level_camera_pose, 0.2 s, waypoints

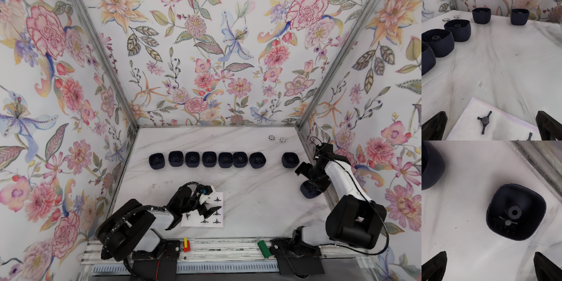R 476 787 398, 14 98 15, 69 2 -73, 95. L 18 825 327, 86 36 37, 40 -1 -92, 96. Camera 910, 0 77 64, 100 0 0
R619697349514598515569502427095 L505706332586536537540499408096

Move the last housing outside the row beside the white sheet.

R622704346523597509536501407097
